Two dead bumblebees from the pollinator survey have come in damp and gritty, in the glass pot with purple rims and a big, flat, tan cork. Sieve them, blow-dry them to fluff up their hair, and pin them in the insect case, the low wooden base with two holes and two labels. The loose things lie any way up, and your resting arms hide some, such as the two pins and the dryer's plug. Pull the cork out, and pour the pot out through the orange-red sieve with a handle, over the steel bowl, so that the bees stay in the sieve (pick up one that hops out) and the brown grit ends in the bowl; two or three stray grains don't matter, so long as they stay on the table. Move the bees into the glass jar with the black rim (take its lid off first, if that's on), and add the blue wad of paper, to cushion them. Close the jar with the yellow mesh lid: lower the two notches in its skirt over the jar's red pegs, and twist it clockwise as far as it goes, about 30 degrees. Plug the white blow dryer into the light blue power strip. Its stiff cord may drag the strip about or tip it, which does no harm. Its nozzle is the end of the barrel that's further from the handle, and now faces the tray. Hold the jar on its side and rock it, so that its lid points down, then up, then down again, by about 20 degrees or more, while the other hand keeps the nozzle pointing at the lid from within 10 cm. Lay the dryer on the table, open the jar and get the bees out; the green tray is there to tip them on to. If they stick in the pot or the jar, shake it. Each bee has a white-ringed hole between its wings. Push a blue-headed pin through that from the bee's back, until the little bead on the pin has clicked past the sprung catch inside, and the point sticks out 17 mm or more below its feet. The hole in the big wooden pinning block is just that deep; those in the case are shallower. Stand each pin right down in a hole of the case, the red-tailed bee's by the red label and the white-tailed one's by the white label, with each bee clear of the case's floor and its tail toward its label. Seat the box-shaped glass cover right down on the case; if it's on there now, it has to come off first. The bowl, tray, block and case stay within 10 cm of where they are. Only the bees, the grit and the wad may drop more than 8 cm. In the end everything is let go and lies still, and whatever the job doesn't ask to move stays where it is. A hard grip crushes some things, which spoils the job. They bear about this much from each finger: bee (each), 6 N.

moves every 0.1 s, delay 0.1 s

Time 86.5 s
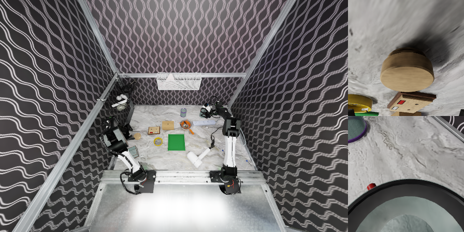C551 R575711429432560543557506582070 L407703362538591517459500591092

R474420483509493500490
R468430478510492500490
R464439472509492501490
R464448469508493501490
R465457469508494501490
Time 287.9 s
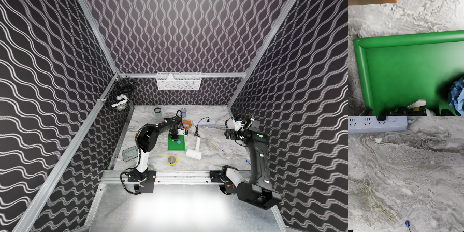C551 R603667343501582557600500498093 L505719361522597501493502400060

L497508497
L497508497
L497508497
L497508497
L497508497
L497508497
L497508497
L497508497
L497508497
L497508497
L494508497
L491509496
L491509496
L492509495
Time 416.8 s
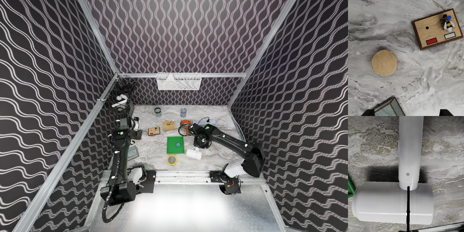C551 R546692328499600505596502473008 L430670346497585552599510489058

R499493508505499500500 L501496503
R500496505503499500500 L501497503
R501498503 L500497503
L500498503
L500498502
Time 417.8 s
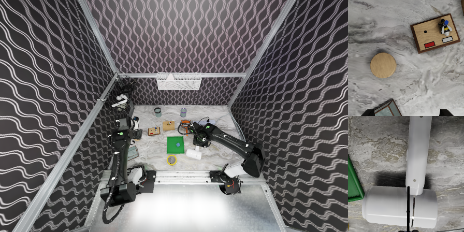C551 R544689331498599510597504478008 L430669346498584555599508492058

R458506507501482502500 L494495493502494492500
R457507506500480502500 L501498495500498494500
R464506504500483502500 L504500497499500496500
R462506504500481503500 L502501497
R460508504500480503500 L501500497
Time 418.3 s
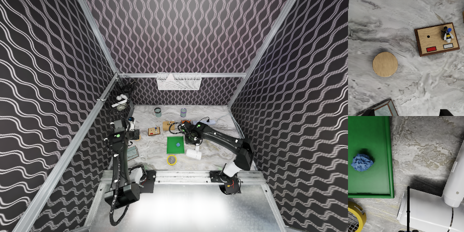C551 R528689335493599513600507499008 L427667345499582558600502499058

R465508502499482502500 L501501497
R461509502499480503500 L500500497
R459509502499478503500
R467508501499482503500
R464510501500480503500
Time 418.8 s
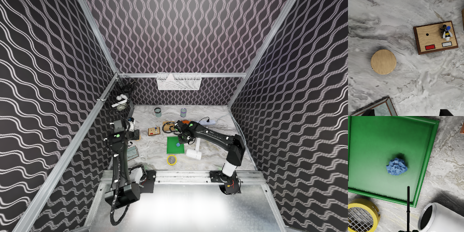C551 R515690338487598513597510523008 L428668344500582557600500500058

R462511501500478503500
R455512502500474503500
R453514502501472504500
R456515501501471504500
R458515500501471504500
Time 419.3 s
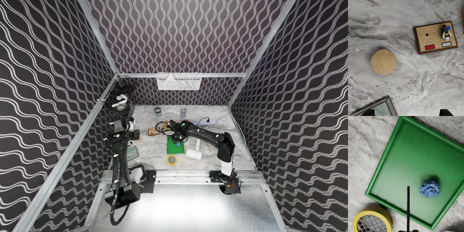C551 R500692341480597512587511549008 L428667344500582557600500500058

R459514501501471505500
R460515500501471505500
R463517498501470505500
R464517498502470505500
R467518498502470506500
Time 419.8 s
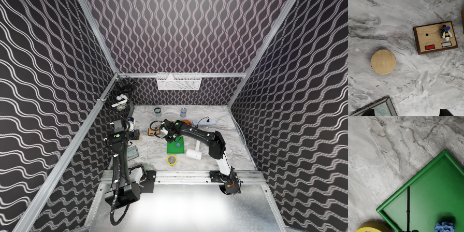C551 R486695344472595509563512577008 L428667344500582557600500500058

R469518499502470506500
R471519499502470506500
R472519498502470507500
R474520498502470507500
R476521498502470507500
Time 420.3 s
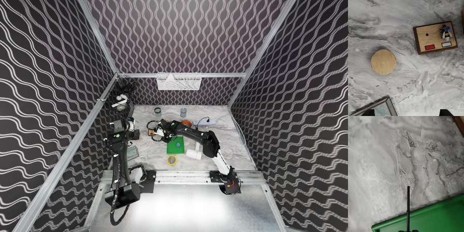C551 R477700345464593503532509594008 L428667344500582557600500500058

R477521498502471508500
R478522497502471508500
R481523498502471508500
R481524499502471508500
R483526500502471509500
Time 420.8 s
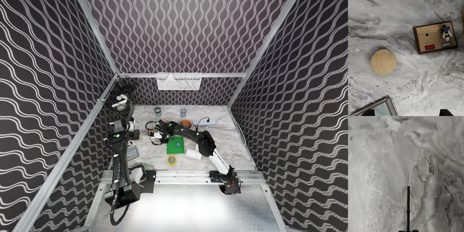C551 R470705345459591497501504600008 L428667344500582557600500500058

R484527500502471509500
R488529499500476508500
R490527498499481507500
R492525497498486505500
R493522496497489504500
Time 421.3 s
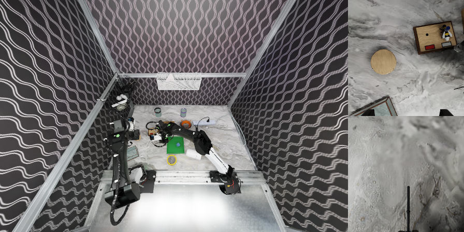C551 R467712347455589490473498596008 L428667344500582557600500500058

R495519495496493503500
R496518496495495503500
R498518496495497503500
R499521495494498502500
R501525494494499501500
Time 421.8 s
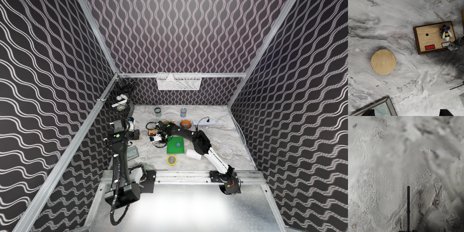C551 R465714347453588489467494594008 L428667344500582557600500500058

R502524493493499500500
R502521493493499500500
R502518494494499500500
R502518494493499500500
R503518493493499499500
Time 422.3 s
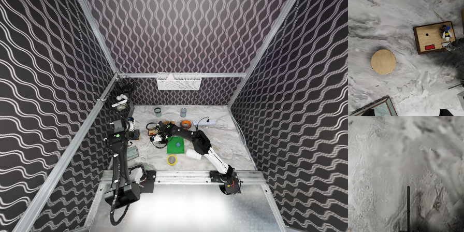C551 R465716347452587489467494594008 L428667344500582557600500500058

R503518493493499499500
R503518493493499499500
R503516494494499499500
R503512495496499499500
R501505497
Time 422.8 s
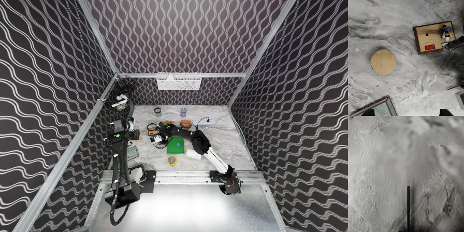C551 R465720346453587485466498594008 L428667344500582557600500500058

R500500498
hold
hold
hold
R500500499500500500519
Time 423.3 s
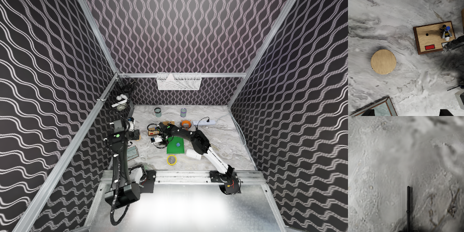C551 R466720346453587483466499594008 L428667344500582557600500500058

R500501499500500500519
R501500499500500500513
R502500500
R502501500
R502501500
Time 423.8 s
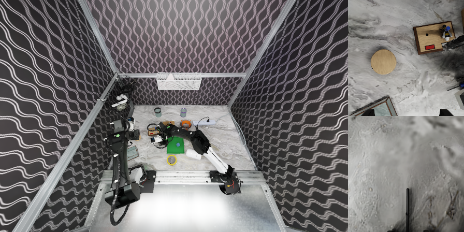C551 R465720346452586483466499594026 L428667344500582557600500499058

R502501500 L507508500496506503500
R502501500 L514515500492512506500
R510488500 L519520500489516508491
R517475500 L520521499487516509491
R520467501 L515520496488513509495
R518454509501501503500 L514519495488512509495
R513442517502502507500 L513517494489511509495
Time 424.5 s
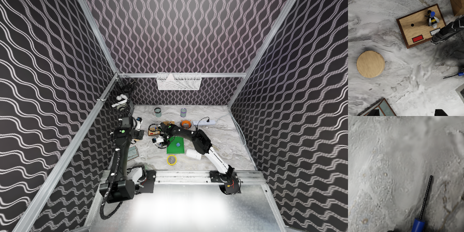C551 R470720344456588481466503594026 L435673346504588548598506480049

R509434521502503511500 L514517494488512509500
R510436526501503514500 L513517494488512508495
R510438529500502517500 L512516495489511509495
R511440532500502519500 L513516495489512509500
R506449524501501516500 L509511494491509507500
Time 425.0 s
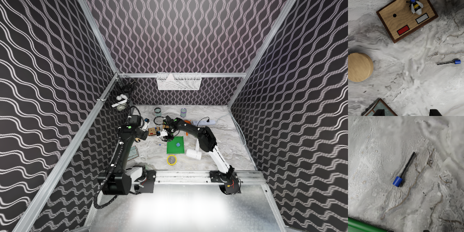C551 R478708353449584482471503596026 L442679346503593537593511464041

R507453524501500516500 L508511494491508507495
R509456526502500516500 L509511493491509508495
R513455531502500517500 L512514494489511509500
R509457526503500515500 L508512493491509507500
R510458530503500515500 L507512493491509507495
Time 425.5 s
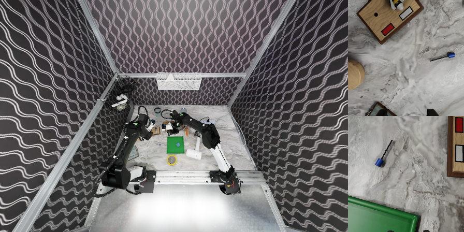C551 R486703364440578481475504597026 L448683347501596528586513451036

R509461531503500516500 L508511492491509507495
R511463535502499516500 L511514493489511509500
R509473528501499513500 L508513493490510508500
R512485530500500513500 L507512492490510508495
R514496528498500512500 L507511491490510508495
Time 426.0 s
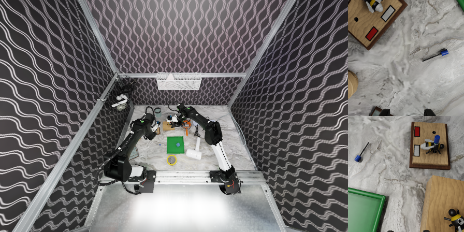C551 R494693379429569486480498598026 L453687348498598520578514439030

R516498533497500514500 L510512492489511509500
R511495529499500512500 L508511491490510508500
R513499528499500514500 L506512491490510508500
R511503525499500516500 L506512491490510509500
R511508528499501518500 L509513492489512509500
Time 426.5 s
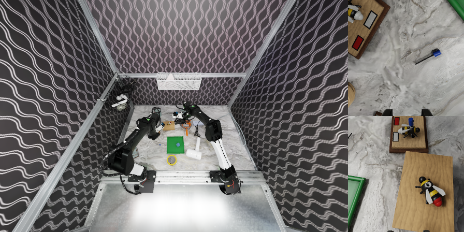C551 R501698389423562486483501599026 L458691348494599513570514430027

R507508523500501516500 L507511491489510508500
R503503516500500512500 L508513491487512510500
R497495508502499509500 L512515491486515512500
R493489504502498507500 L515518491484518513500
R492487503503498506500 L513519489484517512500
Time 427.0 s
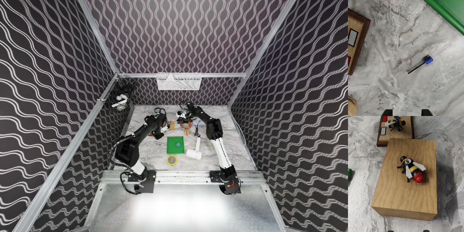C551 R506704395416553487486503599026 L465696350488599505558511419027

R493488502502498505500 L507514488486514512500
R493489502502498505500 L500507487489510509500
R494490502502498504500 L498505487490509509500
R496495500501499503500 L498505487490508509500
R497499499 L499506488490508509500
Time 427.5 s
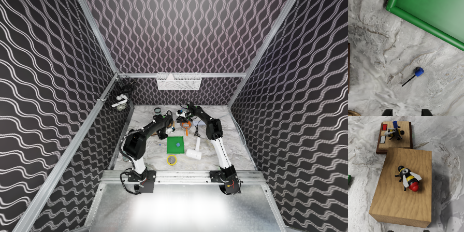C551 R505701396414550487485500599026 L470700350482598498545507411027

R498501499 L499507487490508509500
R500502498 L498506486490507509500
R501503499 L497505487490507509500
R501503499 L497505487490507509500
R501502500 L494504486491505508500
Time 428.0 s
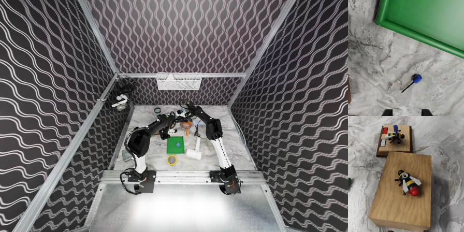C551 R504700396414549487484499599026 L474703351478597495538504408027

L492502485492504507500
L491500485493503507500
L491500486493503507500
L491500486493502507500
L491500486493502506500
